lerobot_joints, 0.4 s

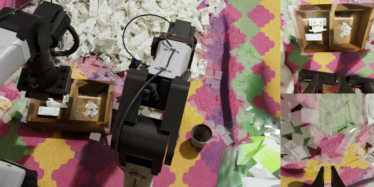R joints 1 106 71 -50 0 -75, 348 -127 48, 8 0 -100, 97 -25 8, 13. L joints -4 77 68 -81 0 -15, 210 119 163, -2 0 -100, 20 -98 0, 34. Camera -86 -175 870, 45 13 -88, 28 -96 0
{"right_j1.pos": 1.3, "right_j2.pos": 106.2, "right_j3.pos": 70.8, "right_j4.pos": -49.8, "right_j5.pos": 0.1, "right_j6.pos": -74.7, "right_grip.pos": 14, "left_j1.pos": -3.6, "left_j2.pos": 77.4, "left_j3.pos": 67.7, "left_j4.pos": -81.3, "left_j5.pos": 0.0, "left_j6.pos": -15.3, "left_grip.pos": 37}

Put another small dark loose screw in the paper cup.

{"right_j1.pos": 1.8, "right_j2.pos": 107.0, "right_j3.pos": 69.9, "right_j4.pos": -49.2, "right_j5.pos": 0.0, "right_j6.pos": -75.0, "right_grip.pos": 15, "left_j1.pos": -3.5, "left_j2.pos": 77.4, "left_j3.pos": 67.6, "left_j4.pos": -81.3, "left_j5.pos": 0.0, "left_j6.pos": -15.3, "left_grip.pos": 38}
